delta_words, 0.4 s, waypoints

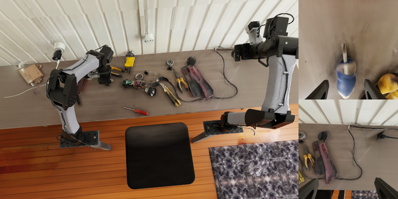R 417 709 463, -5 88 48, 99 0 11, 92. L -262 987 461, -1 100 -2, -6 2 100, 58. Camera 1011, -1 95 32, 100 1 0

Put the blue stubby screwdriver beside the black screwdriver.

L left 1 down 8 cw 1 close 1
